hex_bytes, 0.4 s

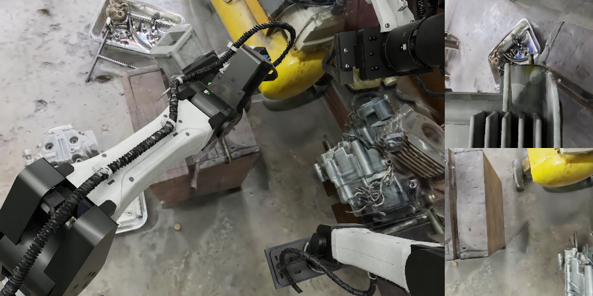R 262 398 307, -13 89 44, 97 2 25, 94. L 42 563 374, -11 61 78, 57 68 -46, 55. Camera 1025, 12 93 35, 99 -13 0

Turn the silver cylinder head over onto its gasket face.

8008008008008008000006F398779BB1C7E9A01CDF
